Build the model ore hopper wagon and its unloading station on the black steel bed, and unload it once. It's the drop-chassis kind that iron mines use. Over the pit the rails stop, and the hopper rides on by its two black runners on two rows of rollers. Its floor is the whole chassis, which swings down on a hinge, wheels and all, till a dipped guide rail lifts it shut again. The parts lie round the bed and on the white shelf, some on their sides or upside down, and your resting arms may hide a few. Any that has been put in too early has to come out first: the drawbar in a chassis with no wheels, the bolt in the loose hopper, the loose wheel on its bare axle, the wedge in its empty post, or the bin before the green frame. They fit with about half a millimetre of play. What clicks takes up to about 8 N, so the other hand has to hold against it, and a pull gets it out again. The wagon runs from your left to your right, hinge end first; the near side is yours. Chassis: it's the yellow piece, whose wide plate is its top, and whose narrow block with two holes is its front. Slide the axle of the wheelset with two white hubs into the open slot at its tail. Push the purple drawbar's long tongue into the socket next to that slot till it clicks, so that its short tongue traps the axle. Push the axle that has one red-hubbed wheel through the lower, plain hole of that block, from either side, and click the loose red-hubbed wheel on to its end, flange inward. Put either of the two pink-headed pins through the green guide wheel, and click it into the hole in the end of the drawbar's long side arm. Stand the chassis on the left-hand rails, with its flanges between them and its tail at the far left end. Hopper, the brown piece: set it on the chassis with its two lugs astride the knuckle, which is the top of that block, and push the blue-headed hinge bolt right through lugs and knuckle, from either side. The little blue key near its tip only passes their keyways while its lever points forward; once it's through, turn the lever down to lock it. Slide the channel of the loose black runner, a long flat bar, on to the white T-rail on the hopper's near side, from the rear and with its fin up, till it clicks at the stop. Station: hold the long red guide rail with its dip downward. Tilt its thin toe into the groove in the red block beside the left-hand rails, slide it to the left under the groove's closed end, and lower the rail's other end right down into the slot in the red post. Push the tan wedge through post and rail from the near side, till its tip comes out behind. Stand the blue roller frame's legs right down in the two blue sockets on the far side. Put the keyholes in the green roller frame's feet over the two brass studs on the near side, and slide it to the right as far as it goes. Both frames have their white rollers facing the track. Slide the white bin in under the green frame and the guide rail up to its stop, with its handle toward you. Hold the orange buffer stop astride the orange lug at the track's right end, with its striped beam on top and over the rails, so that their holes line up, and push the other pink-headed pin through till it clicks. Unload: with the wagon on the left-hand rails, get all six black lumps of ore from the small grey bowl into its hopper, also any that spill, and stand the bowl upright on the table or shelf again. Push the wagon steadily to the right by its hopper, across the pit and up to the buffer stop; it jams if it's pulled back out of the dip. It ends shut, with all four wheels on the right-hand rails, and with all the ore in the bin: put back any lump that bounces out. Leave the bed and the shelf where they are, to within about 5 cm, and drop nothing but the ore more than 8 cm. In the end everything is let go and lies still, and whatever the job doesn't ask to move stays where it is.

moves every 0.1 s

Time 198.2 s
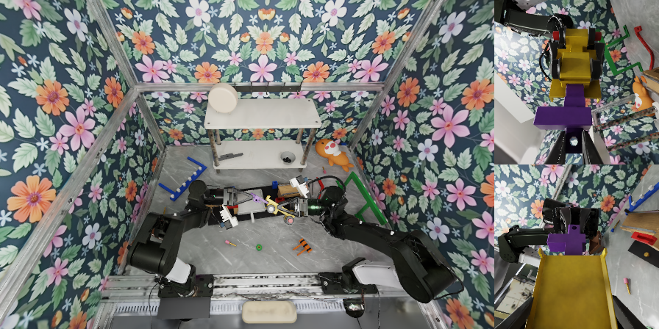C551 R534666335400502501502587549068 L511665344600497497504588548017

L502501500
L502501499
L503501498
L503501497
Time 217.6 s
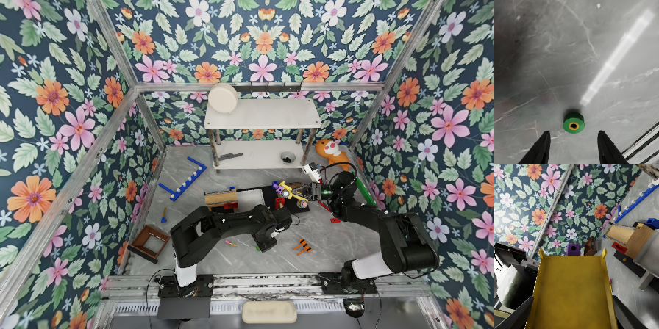C551 R548666351400501501501588548068 L525716318505600501552498415046

L501519501
L496520499500499501500
L495516499
L494513498
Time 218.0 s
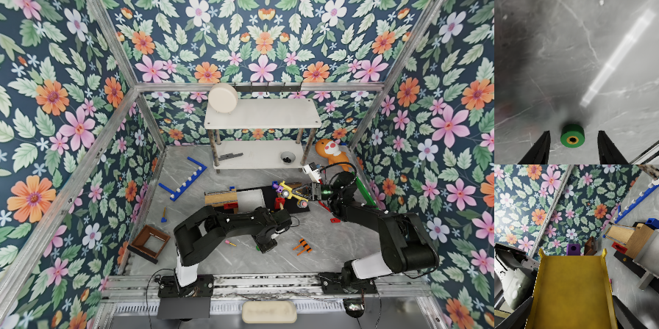C551 R548666351400501501501588548068 L525720318505600501552498415046

L492511497500499502500
L490511496499499503500
L489511496499499504500
L488512495498499504500
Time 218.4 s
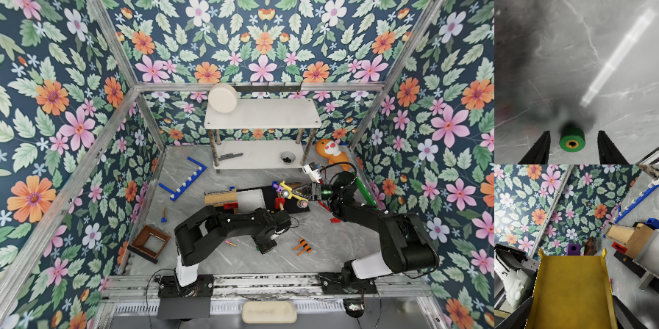C551 R548666351400501501501588548068 L525722318504600500552498415046

L488511496498499504500
L490509496499499503500
L491507497
L491507497
L492506497
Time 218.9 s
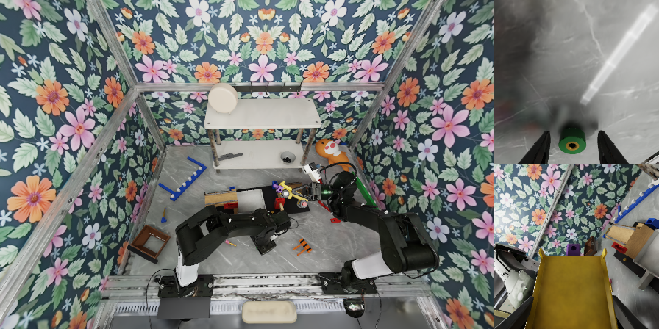C551 R548666351400501501501588548068 L524723317502600499552498415046

L492506498
L494504499
L497502500
hold
